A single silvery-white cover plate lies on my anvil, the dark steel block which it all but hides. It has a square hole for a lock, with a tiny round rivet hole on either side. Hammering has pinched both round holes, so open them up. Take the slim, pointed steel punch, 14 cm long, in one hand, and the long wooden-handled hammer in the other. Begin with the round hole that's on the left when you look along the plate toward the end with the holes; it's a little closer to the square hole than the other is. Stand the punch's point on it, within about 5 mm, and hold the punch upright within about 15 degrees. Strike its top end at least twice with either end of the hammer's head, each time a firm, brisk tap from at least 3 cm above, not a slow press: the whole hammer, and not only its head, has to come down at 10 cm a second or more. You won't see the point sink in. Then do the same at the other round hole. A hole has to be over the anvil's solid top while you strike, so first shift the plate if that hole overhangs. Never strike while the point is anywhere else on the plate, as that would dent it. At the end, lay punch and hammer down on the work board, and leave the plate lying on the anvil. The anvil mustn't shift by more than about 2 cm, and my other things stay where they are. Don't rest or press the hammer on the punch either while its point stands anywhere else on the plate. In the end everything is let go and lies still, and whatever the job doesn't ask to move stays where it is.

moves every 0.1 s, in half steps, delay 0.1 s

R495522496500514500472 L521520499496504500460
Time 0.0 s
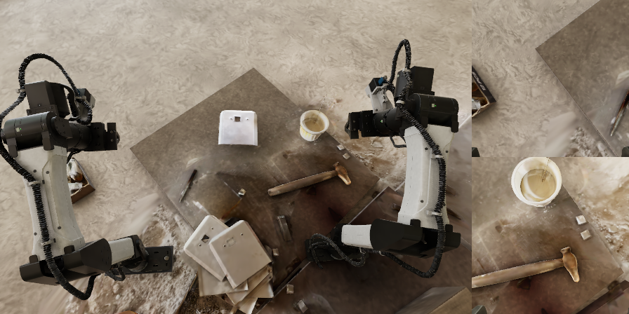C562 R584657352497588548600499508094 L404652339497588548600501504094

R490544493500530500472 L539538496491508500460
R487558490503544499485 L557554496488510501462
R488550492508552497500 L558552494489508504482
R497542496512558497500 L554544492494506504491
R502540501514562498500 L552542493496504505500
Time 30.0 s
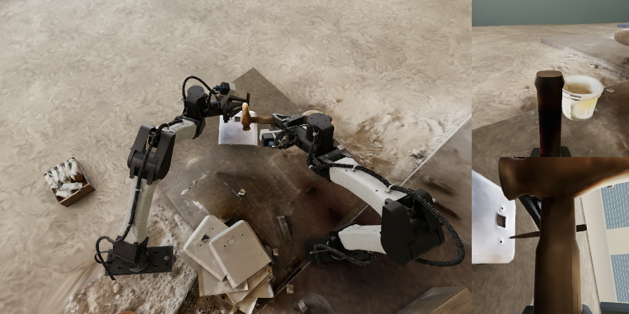C562 R527680376441529575504408539030 L507692403599500517517503401012

L509526504
L507526503
L508530502
L506526501
L506520501
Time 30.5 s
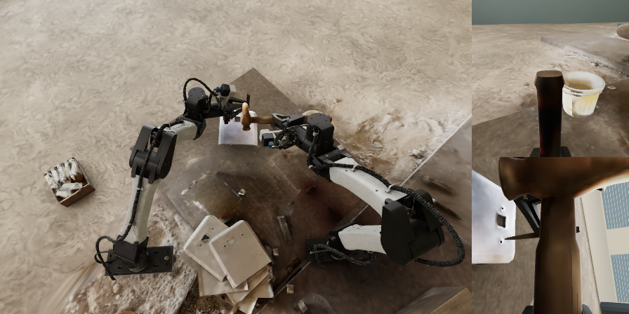C562 R527680376441529575504408539030 L507694404599500517517503401012

L507516499
L507514499
L507514499
L507516499
L506514501
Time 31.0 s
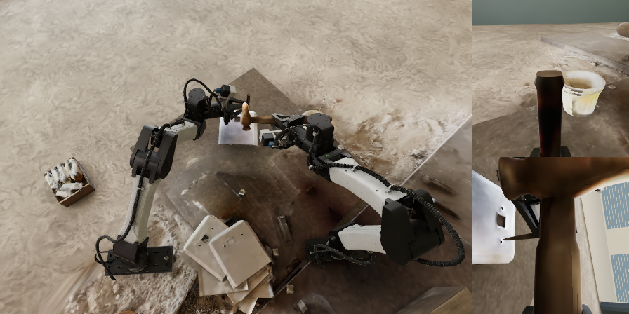C562 R527680376441529575505408539030 L507695404599500517517503401012

L504510502
L502508501
L500508500
L500508500
L500508500
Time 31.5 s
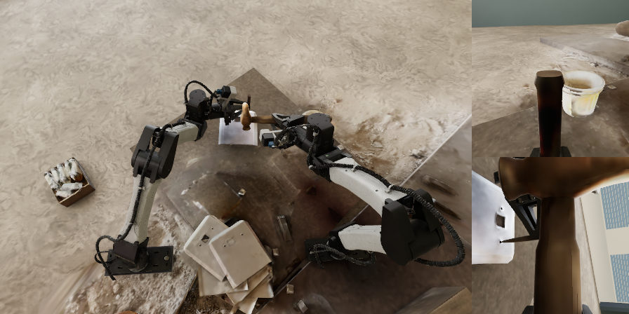C562 R527680377441528575505408538030 L508695404599499516517504401012

L500508500
L500508500
L500508500
L500508500
L500508500
L500508500
L500508500
L500506500
L500506500
L500508500
L500508500
L500506500
L500506500
R500470504506502501490 L500504500
R501440507511504501490 L500502500
R503428508515504501490 L500500500
R504400520522506501490
R502376528530506503490
R504378529530506503490
R507384541533508500490
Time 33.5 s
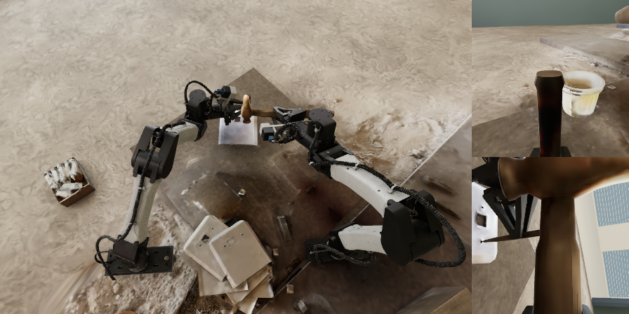C562 R527670380443522579507405531030 L508695404599499516517504401012

R509396555536510499490
R510408558534510498490
R514422577538512498490
R518432588542514500490
R517438581540514499490
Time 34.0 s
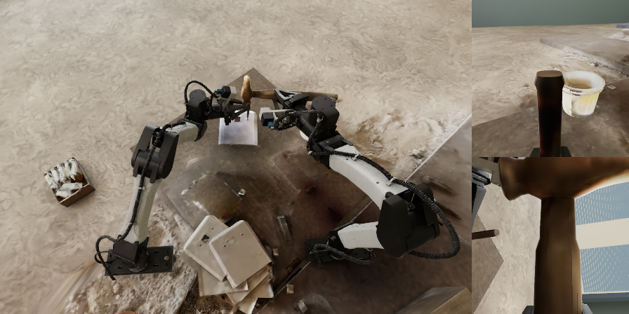C562 R527661390446509583509402517030 L508695404599499516517504401012

R518442584536512499490
R519440586535510501490
R516436578532506502490
R513470552526504501490
R504506524521500499490
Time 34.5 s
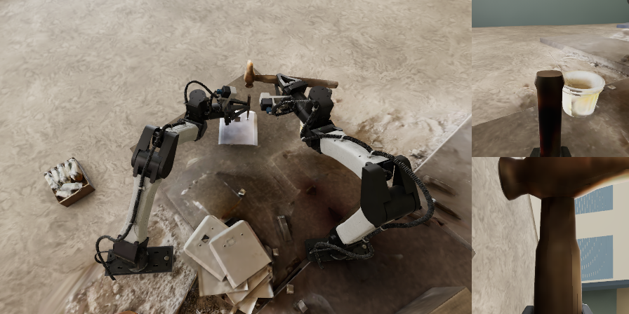C562 R531661405451501587510401506030 L508695404599499517517504401012

R498534510518500500490
R498534504512498497490
R499556502506498496490
R498560504508498497490
R499568502511498496490
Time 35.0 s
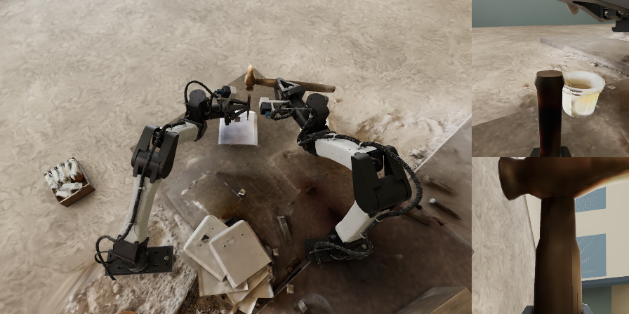C562 R531670406452497587511401502030 L508695404599499517517504401012

R499580502508498497490
R499582502508498497490
R500526500507498494490
R500494500499498493490
R500464500493500490490
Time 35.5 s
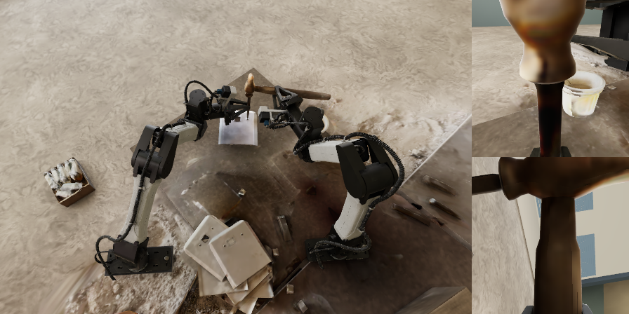C562 R531677407452489587514401495030 L508695404599499517517503401012

R500458500493498490490
R499430502495498491490
R498402504501498494490
R498376504504498495490
R500378500509498495490
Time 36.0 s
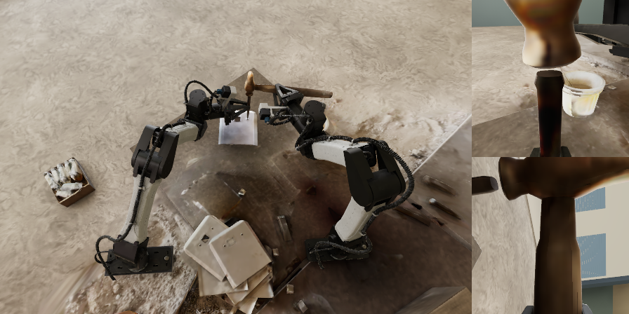C562 R531671407452497587511401503030 L508695404599499517517503401012

R501432498509498495490
R501496498504498495490
R500550500501498494490
R500578500501498494490
R499598502501498494490
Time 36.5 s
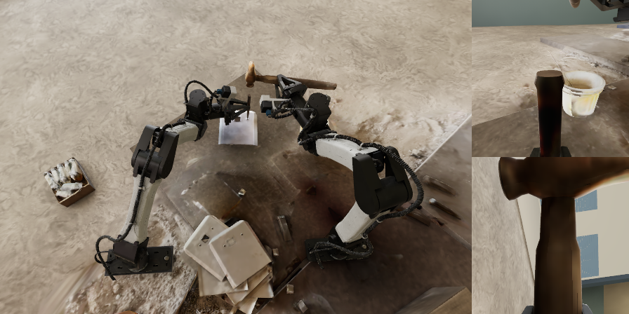C562 R531667406452493587512401499030 L508695404599499517517503401012

R498602504501498494490
R499588502504498495490
R499526502507498494490
R500492500500498491490
R499464502493500490490
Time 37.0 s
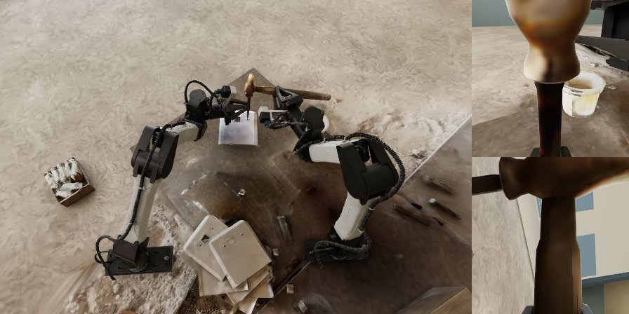C562 R531677406452490587514401496030 L508695404599499517517503401012

R499456502493500490490
R498430504495498491490
R497402505501498494490
R498376504504498495490
R500380500509498495490
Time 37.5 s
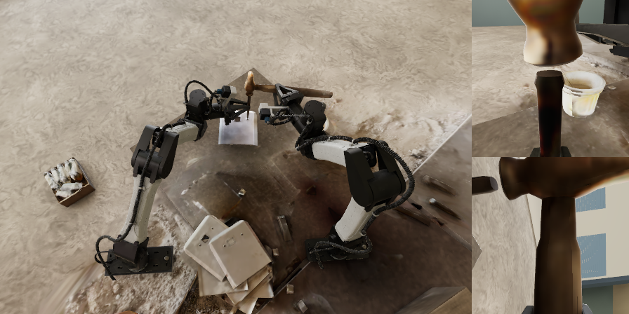C562 R531671407452497587511401503030 L508695404599499517517503401012

R501432498509498495490
R501494498504498495490
R500548500501498494490
R500576500501498494490
R499598502501498494490
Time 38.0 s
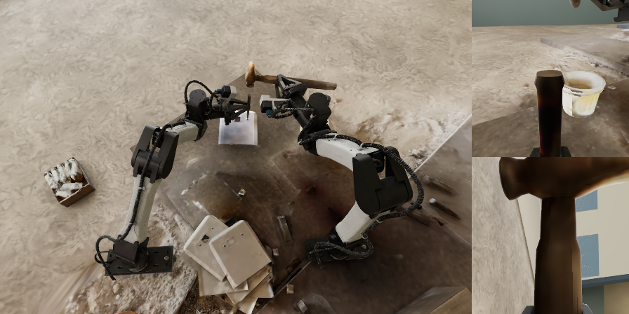C562 R531667406452493587512401499030 L508695404599499517517503401012

R498604504501498494490
R499590502506498496490
R499526502507498494490
R499492502500498491490
R499464502493500490490
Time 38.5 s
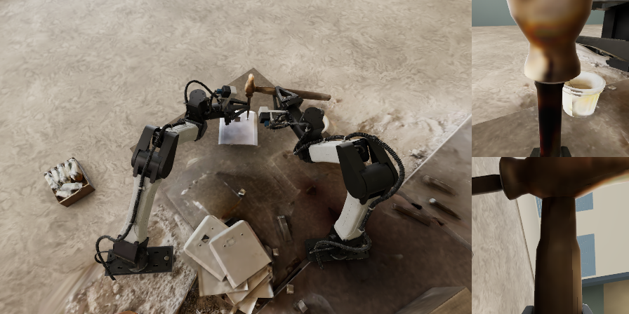C562 R531677406452489587514401495030 L508695404599499517517503401012

R499456502492500489490
R498428504495498491490
R497400505501498494490
R498376504505498494490
R500382500509498495490
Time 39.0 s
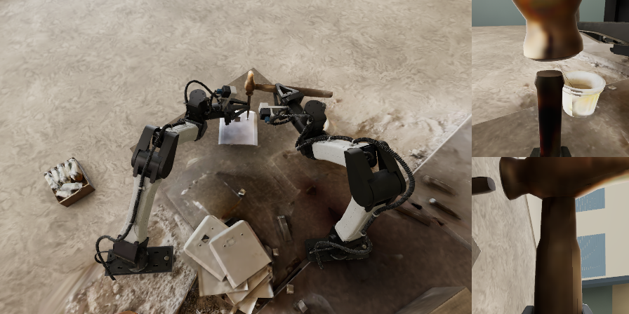C562 R531671407452497587511401502030 L508695404599499517517503401012

R496410471506498496490
R492444446
R489476429490494493490
R486498416479492492490
R484518417473490492490
